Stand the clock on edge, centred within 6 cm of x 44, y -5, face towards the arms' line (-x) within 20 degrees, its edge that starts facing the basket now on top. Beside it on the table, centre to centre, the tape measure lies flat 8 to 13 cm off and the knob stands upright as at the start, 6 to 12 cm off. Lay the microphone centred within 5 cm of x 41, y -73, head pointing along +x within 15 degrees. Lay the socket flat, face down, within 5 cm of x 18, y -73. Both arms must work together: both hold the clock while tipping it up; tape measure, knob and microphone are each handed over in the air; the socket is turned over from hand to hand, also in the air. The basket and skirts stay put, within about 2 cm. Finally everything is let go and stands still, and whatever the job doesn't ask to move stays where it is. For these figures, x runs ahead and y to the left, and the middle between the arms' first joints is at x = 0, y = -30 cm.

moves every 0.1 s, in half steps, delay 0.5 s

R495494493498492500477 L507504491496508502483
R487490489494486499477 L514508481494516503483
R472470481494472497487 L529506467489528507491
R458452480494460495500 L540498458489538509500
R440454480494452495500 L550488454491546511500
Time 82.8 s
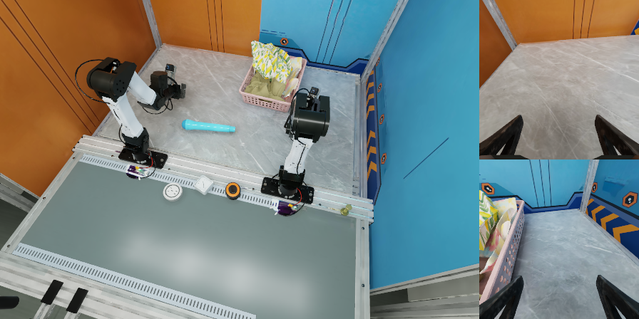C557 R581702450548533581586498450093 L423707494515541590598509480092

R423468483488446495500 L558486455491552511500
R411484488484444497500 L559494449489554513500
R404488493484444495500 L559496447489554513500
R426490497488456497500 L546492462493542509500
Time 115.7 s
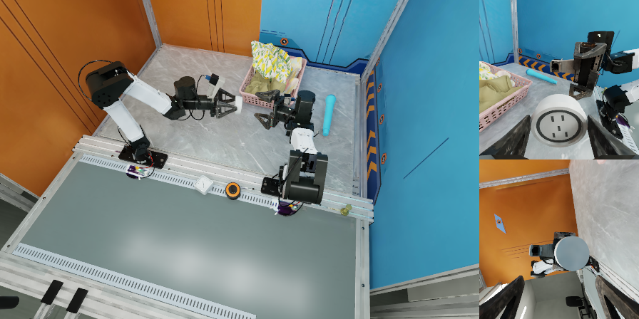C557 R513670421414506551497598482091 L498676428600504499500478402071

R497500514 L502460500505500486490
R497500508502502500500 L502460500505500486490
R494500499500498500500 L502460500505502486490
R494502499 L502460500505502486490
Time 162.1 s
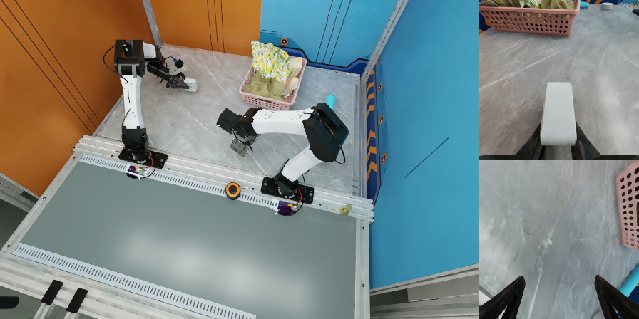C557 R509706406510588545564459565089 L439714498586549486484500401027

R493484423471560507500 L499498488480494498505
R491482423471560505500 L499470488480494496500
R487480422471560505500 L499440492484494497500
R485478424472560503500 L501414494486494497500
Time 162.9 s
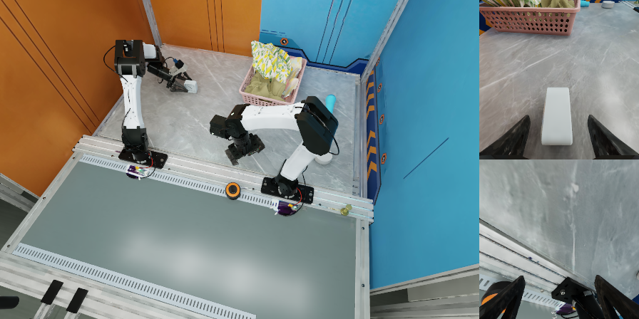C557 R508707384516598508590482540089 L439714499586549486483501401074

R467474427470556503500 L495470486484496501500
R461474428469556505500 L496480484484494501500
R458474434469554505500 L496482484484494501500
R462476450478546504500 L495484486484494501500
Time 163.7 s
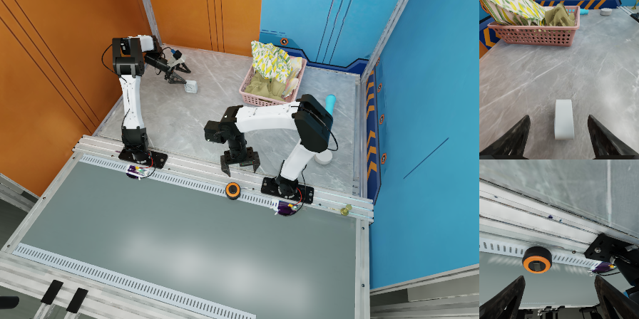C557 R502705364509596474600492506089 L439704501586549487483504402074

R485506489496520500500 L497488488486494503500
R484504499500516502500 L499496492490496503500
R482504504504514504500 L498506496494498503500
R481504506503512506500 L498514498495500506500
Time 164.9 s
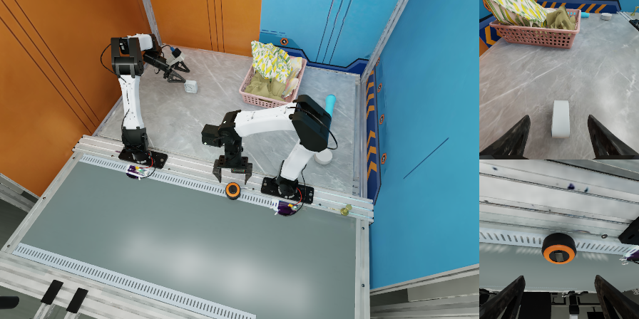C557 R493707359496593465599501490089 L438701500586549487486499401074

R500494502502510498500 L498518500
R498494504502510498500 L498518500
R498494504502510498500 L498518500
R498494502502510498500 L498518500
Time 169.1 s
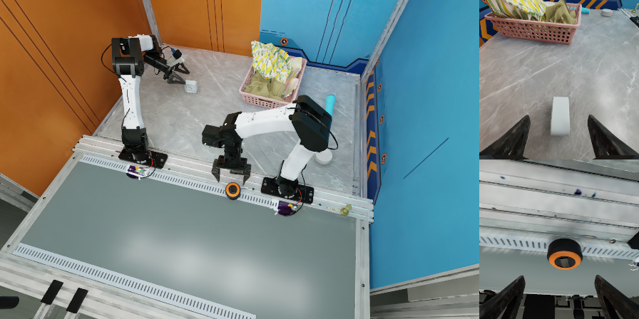C557 R493711359493594467599503487089 L437704500585551486485498401074

R506540503
R506534503
R506532503
R506534501
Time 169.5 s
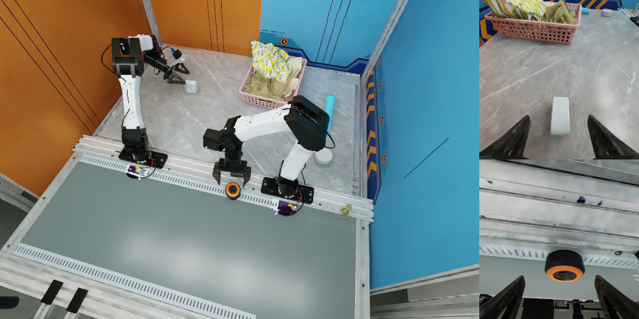C557 R492715360492594467599504487089 L437704500585551486485498401074

R510530499
R510526499
R514520495497498494500
R519518492495498489500
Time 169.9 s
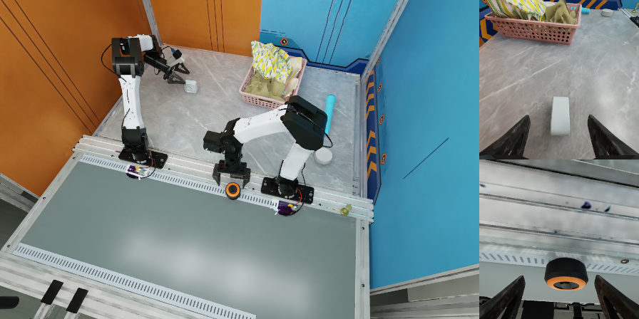C557 R492718360491594467599505487089 L437704500585551486485498401074

R521518492495498489500
R519518492495498489500
R517516494497498492500
R516516496497498494500
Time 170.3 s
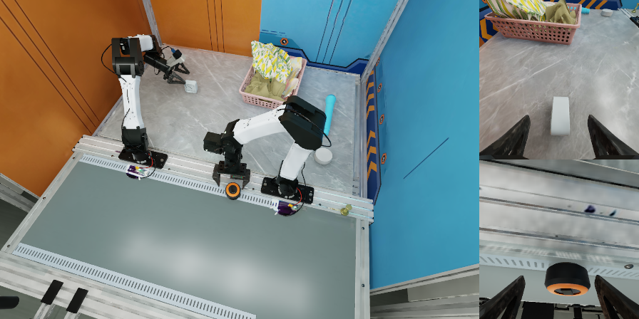C557 R491719360491594467599505487089 L437704500585551486485498401074

R514514495497498494500
R514516495497498494500
R514514495497498494500
R514514495497498494500
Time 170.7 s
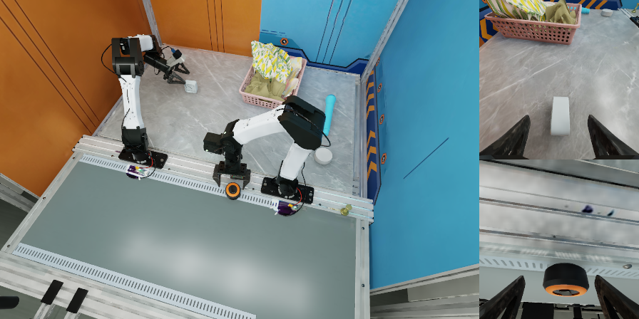C557 R492719360493594467599503488089 L437704500585551486485498401074

R514514495497498494500
R514516495497498494500
R514514495497498494500
R514514495497498494500
R514514495497498494500
R514516495497498494500
R519520494497498492500
R523522492495496489500
R525524492495496489500
R523520494495498491500
R519516494497498494500
R508508497498500498500
R500502498500500500500
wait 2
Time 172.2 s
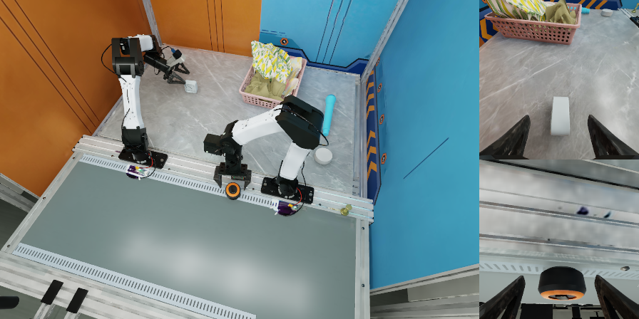C557 R494721359496594466599500489089 L437704500585551486485498401074

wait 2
R500502500500502500460
R500502500500502500460
R500500500500502500460
R502502500500502500460
R502502500498500500460
R502502500498500500460
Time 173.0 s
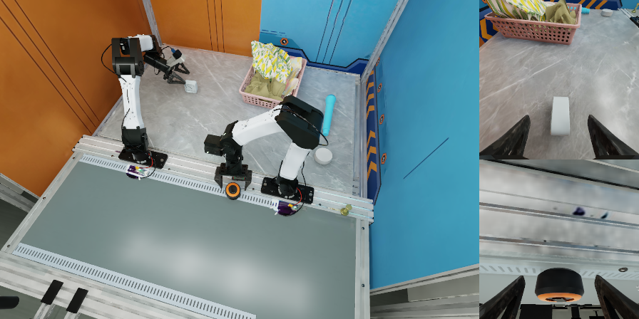C557 R494721359496594466599500489072 L437704500585551486485498401074

R500492502500502500490
R497484506500504502490
R495464506
R493444505
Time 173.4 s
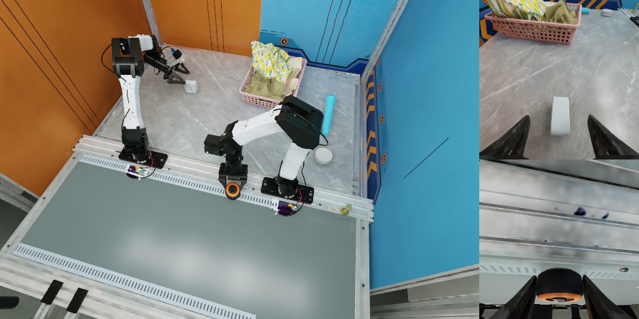C557 R494721359496594466599500489058 L437704500585551486485498401074

R494426503
R498420500
R508434497
R513448495
R515470493497500494490
R511482495
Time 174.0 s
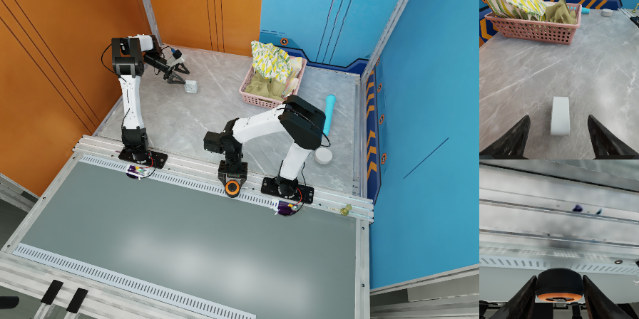C557 R492715360494594467599502488058 L437704500585551486485498401074

R507490495
R505494494498498500490
R501494494
R500494496
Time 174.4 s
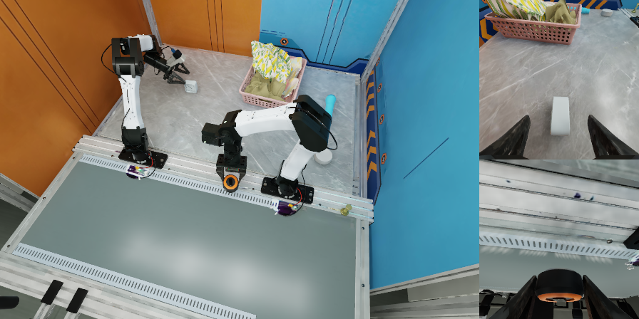C557 R493707360494594467599502488058 L437704500585551486485498401074

R500494496
R500494498
R500494498
R500494498
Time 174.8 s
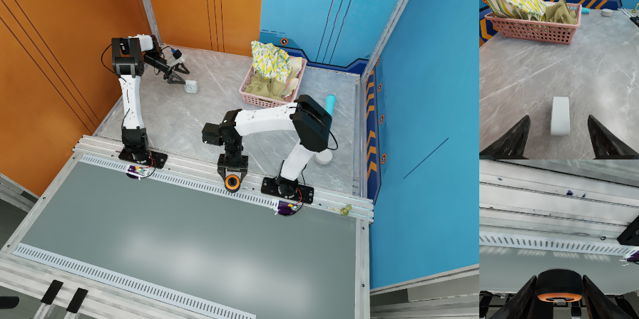C557 R494707360496594466599500488058 L437704500585551486485498401074

R500494496
R500494496
R500494496
R500494498
R500494498
R500494498
R500494498
R499490510500506502490 L511496485502496500515
R496486524500512502490 L525492468502494500515
R498484544500522500490 L537482445502492500508
R499482556500528500490 L548468438508490499500
R500484560500528500490 L548466440510488499500
R506488563500530498490 L545472444510484499500
R508490565500530496490 L545478448510482501500
R510492565501530494490 L543484450510480501500
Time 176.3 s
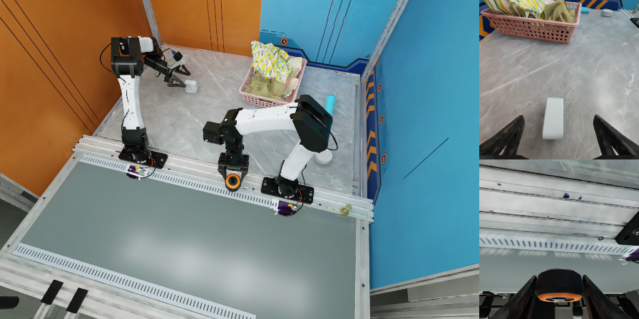C557 R494706363494594466598500482058 L440705494584552486487495401089

R508492563501530494490 L543480452510480501500
R508492563500530496490 L540478456510480501500
R510490563500530496490 L542476456510478501500
R510492563498532496490 L542476456510478499500
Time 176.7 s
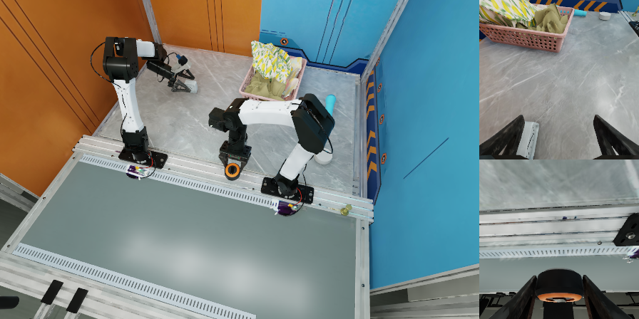C557 R495703373487594469593501464058 L447700481584553491491497400089

R510492563498532496490 L542474454510476497500
R512492563496534498490 L542472458511476495500
R508496543498524498490 L528480482511480495500
R508496543498524498490 L530478485509478493500
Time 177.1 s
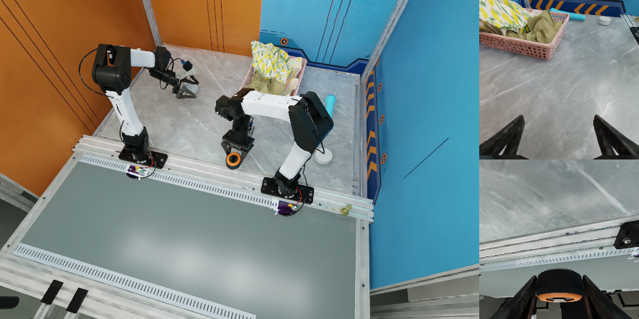C557 R496701383483595472586501449058 L454696468584554497497499400089

R510496547498526498490 L532478481509476493500
R510492561498532498490 L542474458509476491500
R507496549498526500490 L532470477511480491500
R508496547496524500490 L533468487509476487500
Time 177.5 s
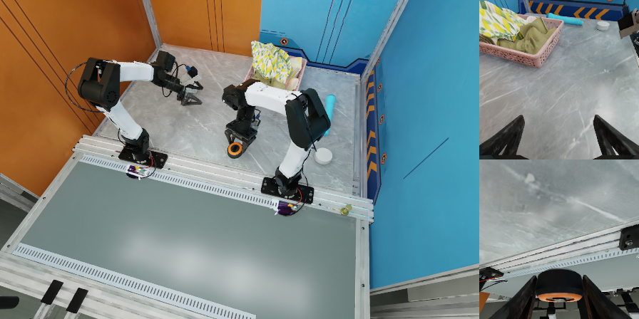C557 R499700393479595476576501435058 L461692455585553502502501400089

R509496549496526500490 L538472485507474485500
R512494561498532500490 L548472464508474483500
R508496547498526500490 L538468479508476483500
R506494547496526502490 L539466490508472483500
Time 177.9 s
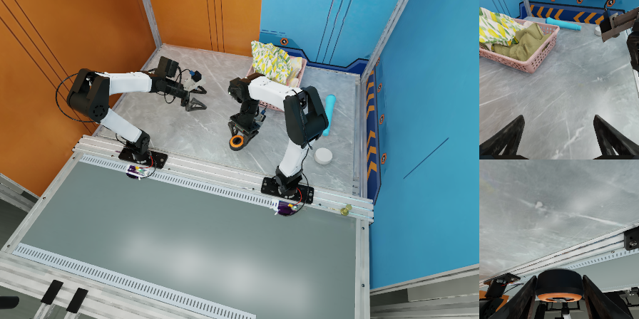C557 R500699401476595479567501426058 L467690446586551506506502400089

R505494553496528504490 L545470490505468484500
R508492563495534506490 L555476469503470484500
R504496545495526506490 L539474488503472484500
R502494546495526506490 L540474506506468482500
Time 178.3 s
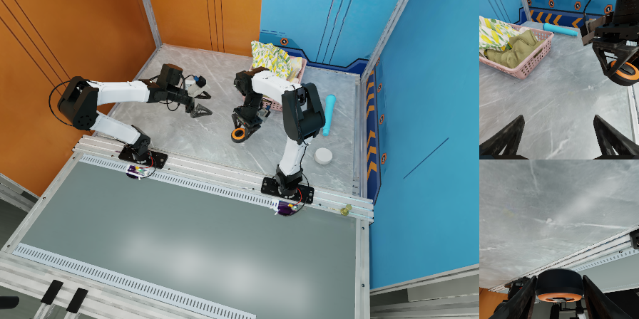C557 R503697408474595483557500418058 L473688436587549509510501401089

R504494549497526506490 L543476516505470484500
R505494555497528506490 L552480505505474484500
R506496549498526504490 L550476507505478484500
R502498542498522504490 L545468516508480481500
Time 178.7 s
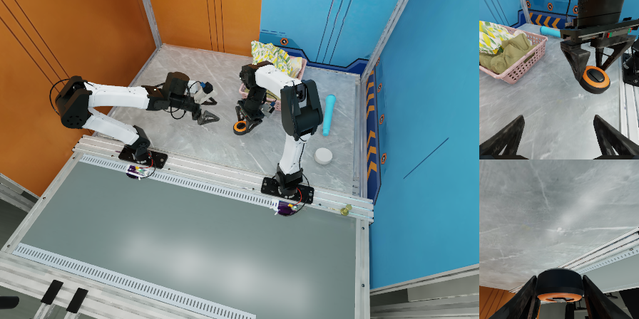C557 R505696416471595486545500411058 L480688427586549512514499401089

R500498538500518504490 L542460522508484479500
R501500534500516504490 L540458524508488479500
R499500528500514504490 L536456521508490479500
R496502522500510504490 L530452521508492479500
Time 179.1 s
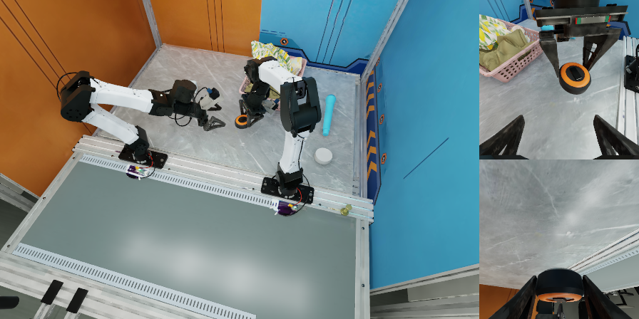C557 R507695422469594489534501406058 L484692424584552518522498402089

R494502518500506504490 L526450519508492479500
R495506514 L524450518508492479500
R497510512498502502490 L524450518508492479500
R497510512 L524452518510494481500
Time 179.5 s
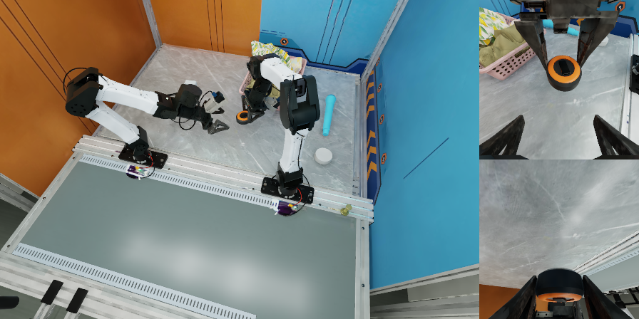C557 R508694426468594491527500404058 L487694424582553520525498403089

R497510512 L524452518510494481500
R497508512 L524452518510494481500
R497506512 L522454518510494481500
R497504510 L522456518510494481500
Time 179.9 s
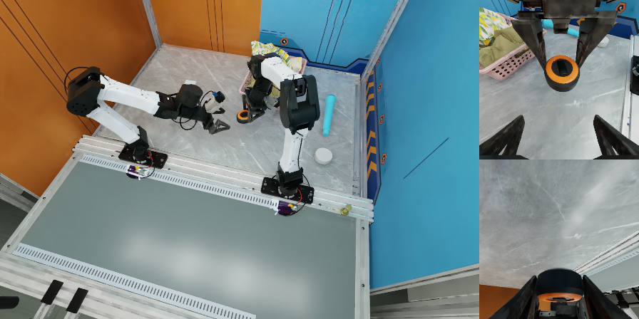C557 R508694426468594492526500403058 L487694424583552520525498403089

R495500510 L522456518510494481500
R495498506 L522456518510494481500
R495498506 L520456518508494481500
R498500504 L520458518508494481500
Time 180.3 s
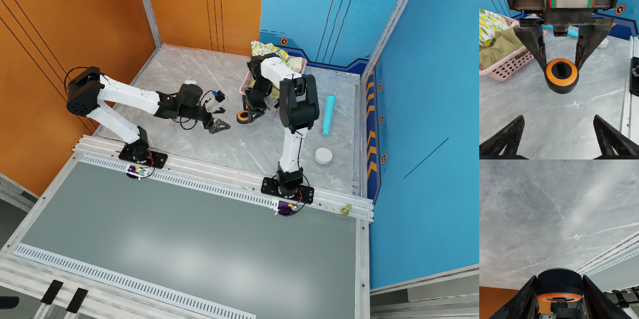C557 R508695427468594490525499403058 L487694424583552520525498403089

L519460516508494483500
L519462514507494485500
L517464514507494485500
L517464516507494485500
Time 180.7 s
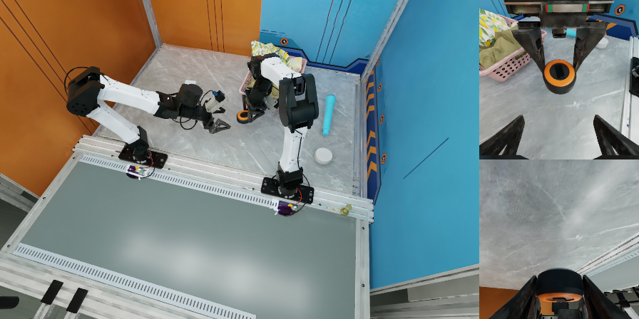C557 R508696427468594491525499403058 L488693424583551521525498403089

L517464514507494485500
L515470509507498487500
L511474507505500490500
L512476505505500490500
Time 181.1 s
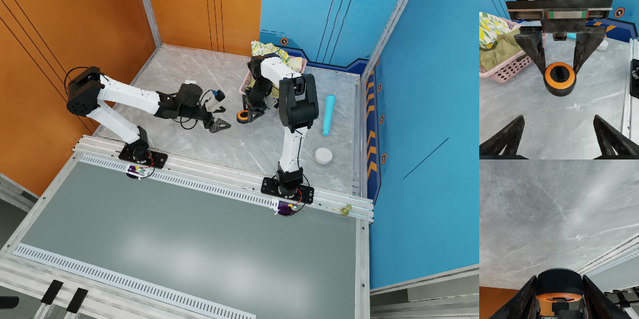C557 R508696428468594491525499403058 L488693424584550521526498403089

L512476505505500490500
L512476505505500490500
L511476507505500490500
L511476507505500490500
L511476507505500490500
L512476505507500491500
L512476505507500491500
L511476507507500491500
L511476509507498491500
L511476509507498491500
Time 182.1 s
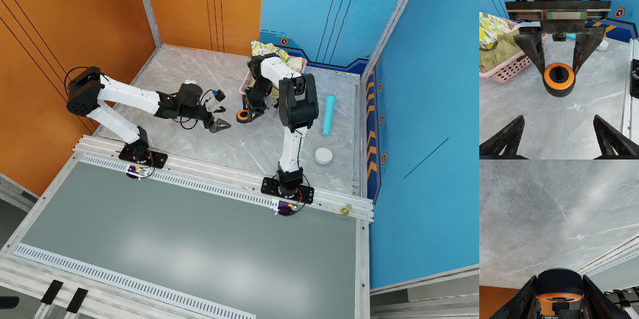C557 R508696428467594491525500403058 L488693424584550521525498403089

L511476507505498490500
L511476507505498490500
L511476507505498490500
L525470510507498487500
L539464514509498485500
L557470517510498483500
L570470521510498481500
L556468519510498481500
L552466519508498481500
L550464519510496479500
L546464518508496481500
L543470516508496483500
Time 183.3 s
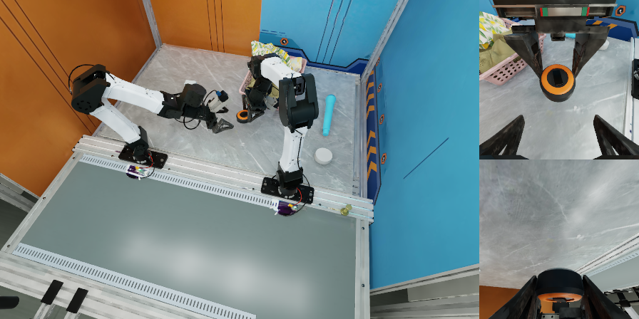C557 R508696428467594491525500403058 L493695425583552520525498403089

L539468518508496483500
L537468517508496483500
L533470515508496483500
L531470515508496483500
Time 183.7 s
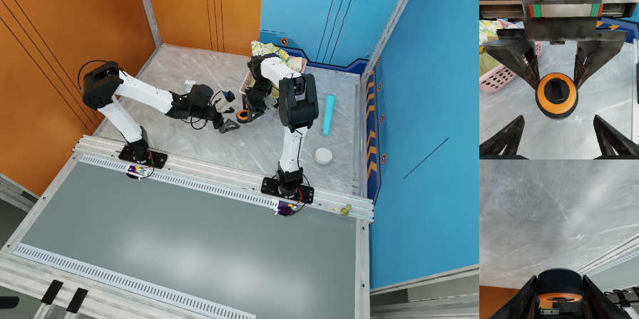C557 R508696428467594491525500403058 L498696426584551520524498403089

L527466513508496483500
L523464512507496485500
L517468512507496487500
L513474509505496488500
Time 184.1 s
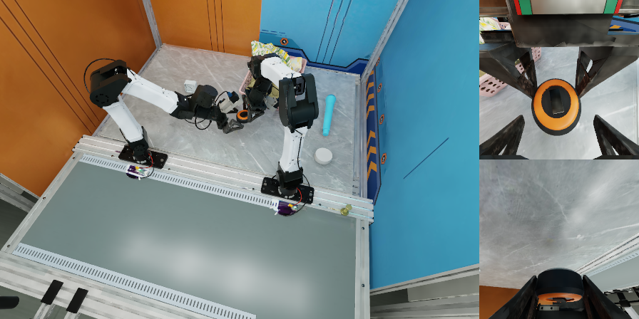C557 R508696428467594491525500403058 L501697427584550520524498403089

L509482509503496490500
L509482509503496492500
L509482509505496492500
L509482509505496492500
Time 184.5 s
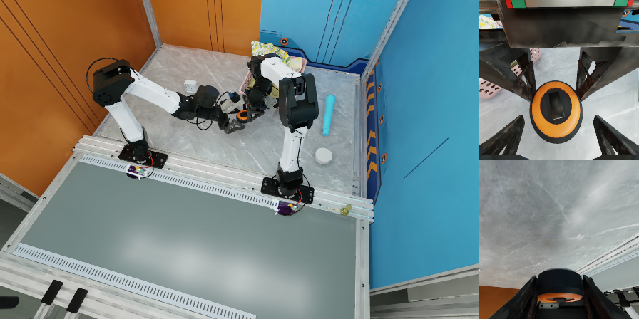C557 R508696428467594491525500403058 L502697427584550520524498403089

L509482509505496492500
L509482509505496492500
L509482509505496490500
L509482509503496492500
L509484507503498492500
L510484505503498492500
L510484505503498492500
L510484505503498492500
L510484505503498492500
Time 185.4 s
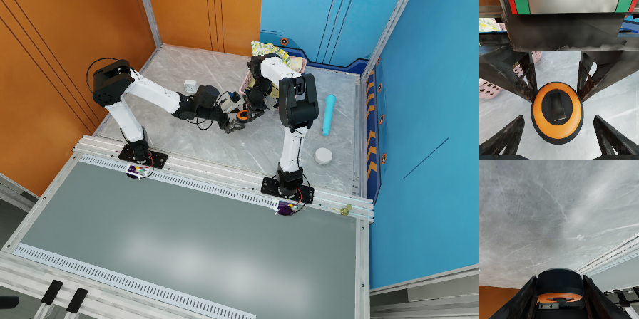C557 R508696428467594491525500403058 L502697428584550521525499403089

L510484505503498492500
L508486505503500492500
L506488503501500494500
L504492502
L502496502
hold
L502498500500500498460
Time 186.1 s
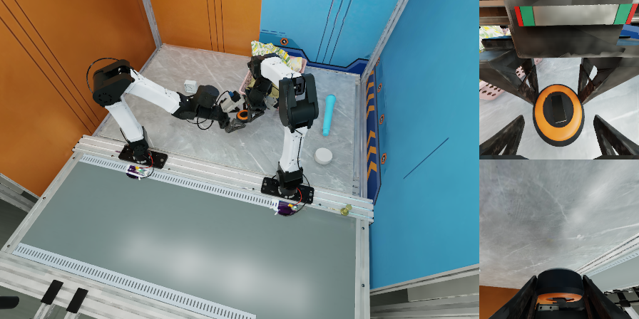C557 R508696428467594491525500403058 L503696428585548522526499403089

L502498500500500498460
L502498500500500500460
L500498500500500500460
L500500500500500500460
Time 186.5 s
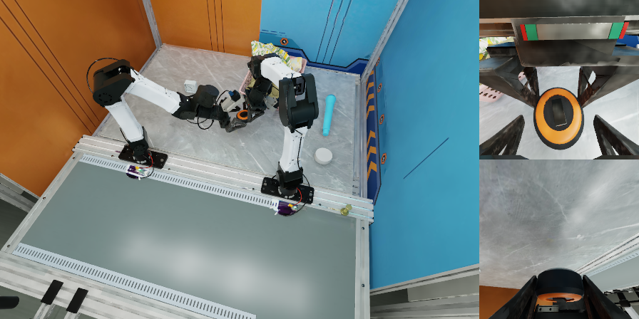C557 R508696428467594491525500403058 L503695428585547522526499403089

L500500500500500500460
hold
hold
hold
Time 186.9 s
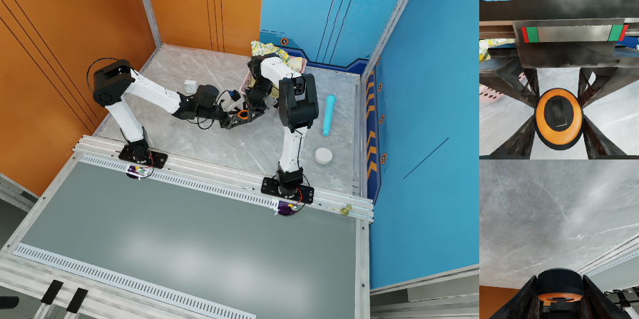C557 R508696428467594491525499403058 L503695428586547522526499403059

hold
R500500500500500500533
R500500500502500500533
R500500500500500500529
hold
L500496500
L500496500
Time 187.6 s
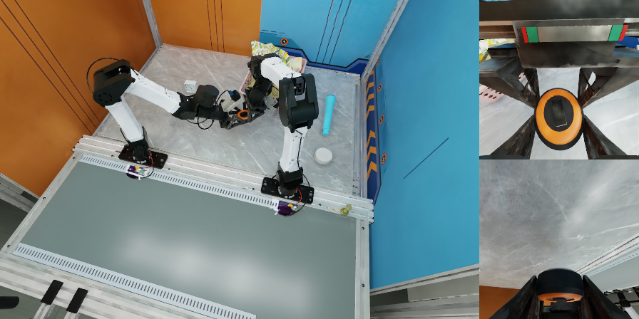C557 R508696428467594491525500403061 L503695428586547522526499403059

L500496500
R518494500502498500500 L482500500498498500490
R536486501 L462502500496496502490
R558490485500490500463 L437506510496490504490
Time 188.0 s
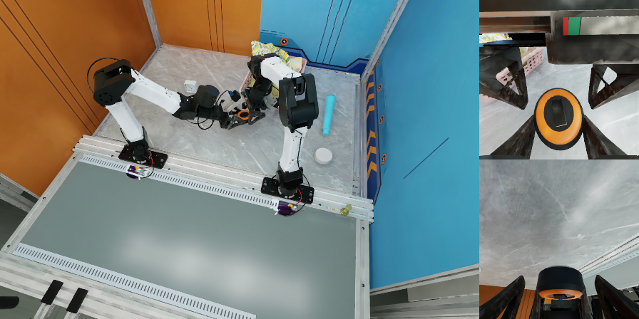C557 R508695428467594491525500403089 L503696428585547522526499403059

R572494464498480500463 L416510518496486504490
R569498450496474500478 L415516528495482506490
R569506432494468499500 L416524536495478506490
R566512422494464499500 L418530543495478506490
R568518416494462497500 L415534546495476506490
R553512431496466498500 L432530536497480506490
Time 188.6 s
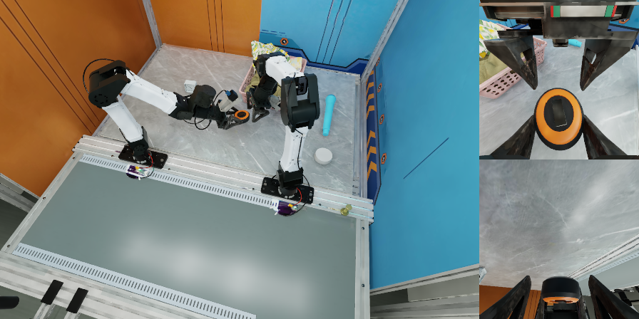C557 R515695429466594491524500403054 L497695429585547524528498404058

R552514433498464498500 L439526534497482506490
R557518431498462500500 L436526536498484504490
R566524418496462500500 L425532545498480504490
R550516434496468500500 L441528529498488504490
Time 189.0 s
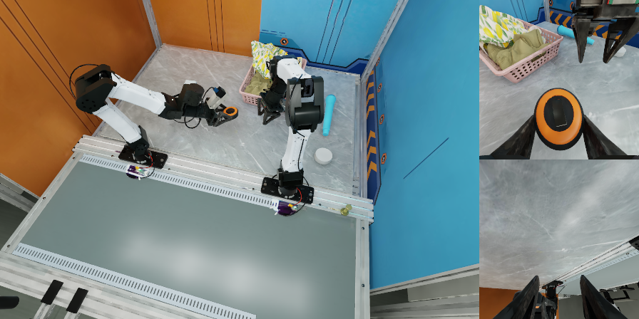C557 R526697421466593485534497406052 L486696435581548533539498408058

R548514434496466500500 L447522527498488502490
R551516430496462500500 L447516535500488500490
R560524415494460501500 L433516548502482498490
R547516430494466499500 L449514531502488500490
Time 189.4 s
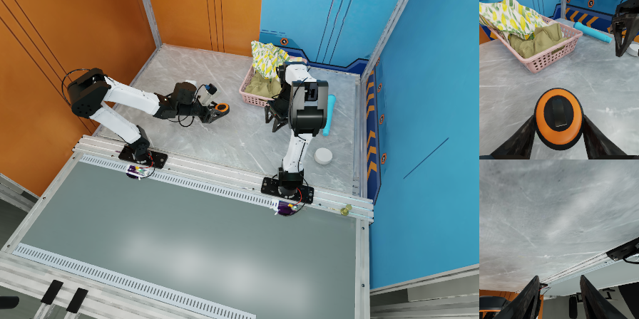C557 R534700414468593480545497411052 L476698443577548543550498413058

R547512430494464499500 L451512528504490500490
R549512426494462499500 L449512531504490498490
R559516411492460501500 L432518544504482500490
R545512428492466501500 L449516529504488500490
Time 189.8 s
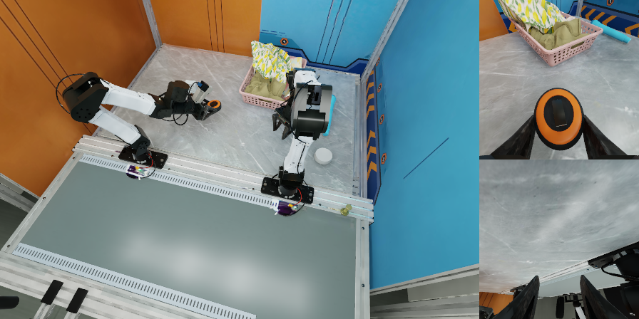C557 R543703407470592476555497417052 L468701450571549550559497419058

R541508425492462501500 L452514524504490500490
R544506420490460503500 L447514527504490498490
R553508407488458503500 L430520540502482500490
R539504423490466501500 L449516525502488500490
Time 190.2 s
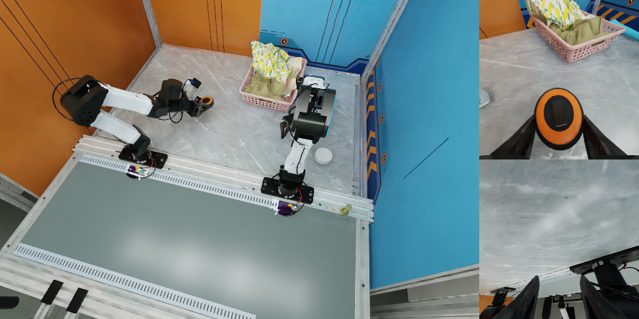C557 R551706399472592473565497424052 L458703457565550557567497426058

R537500421488462503500 L454516522502490500490
R540498415487458505500 L445520525502488500490
R547498404485456507500 L428526536500482502490
R548494396483454506500 L426520541502480502490
